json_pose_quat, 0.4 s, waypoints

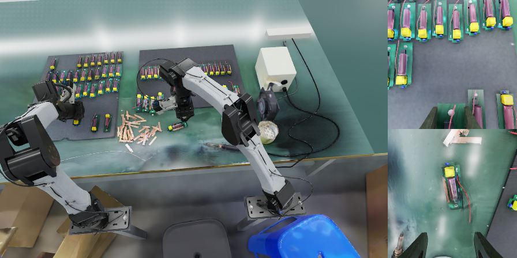R 369 -4 91, -3 6 -100, 99 12 -3, 55. L 433 428 80, 57 0 -82, -1 -100 -1, 30. Camera -134 -18 870, 48 -3 -87, -8 -100 -1
{"right": {"position": [0.369, -0.004, 0.091], "rotation": [0.032, -0.663, -0.748, -0.011], "gripper": 0.055}, "left": {"position": [0.433, 0.428, 0.080], "rotation": [0.001, -0.955, 0.007, -0.298], "gripper": 0.030}}

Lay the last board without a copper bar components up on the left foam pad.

{"right": {"position": [0.378, -0.008, 0.078], "rotation": [0.000, -0.623, -0.782, 0.008]}, "left": {"position": [0.432, 0.433, 0.067], "rotation": [-0.003, -0.959, 0.003, -0.284], "gripper": 0.012}}
